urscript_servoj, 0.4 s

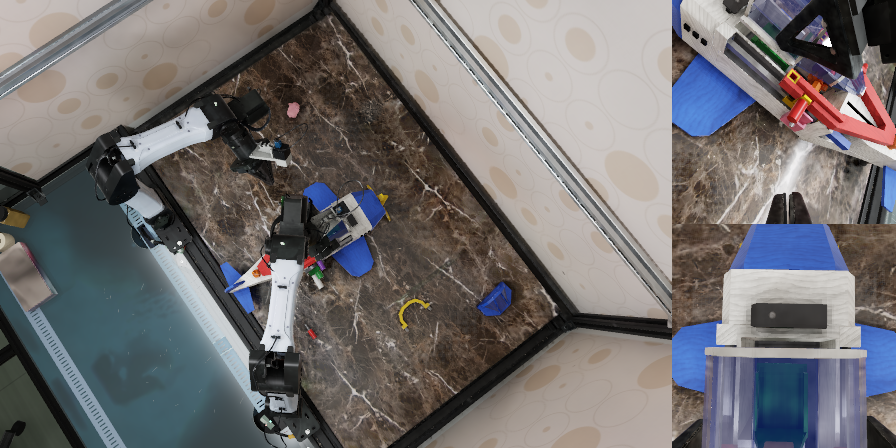R joints 51 113 96 -53 23 48, 342 -1 148, 49 -1 -87, -5 -100 -2, 81. L joints -1 93 74 -67 47 48, 297 176 186, 2 -74 -67, -79 -43 44, 2. Camera 262 -157 1346, 9 12 -99, 81 -59 0
servoj([0.8867, 1.9765, 1.6834, -0.9202, 0.4038, 0.8365]) # right
rq_move(31) # right
servoj([-0.0187, 1.6311, 1.2882, -1.1691, 0.8266, 0.8426]) # left
rq_move(248) # left

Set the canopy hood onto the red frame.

servoj([0.9028, 1.9588, 1.6266, -0.8870, 0.4233, 0.8520]) # right
rq_move(46) # right
rq_move(251) # left
